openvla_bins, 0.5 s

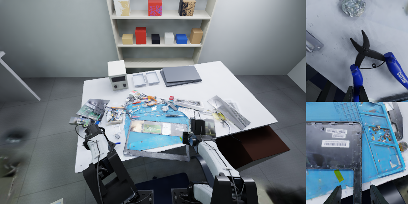R 213 212 801, 2 18 98, 100 8 -4, 41. L -247 295 749, -5 58 81, 41 -73 55, 11. Camera 806, 2 -63 -78

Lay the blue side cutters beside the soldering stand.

128 128 128 128 128 128 111 128 128 127 128 128 128 0
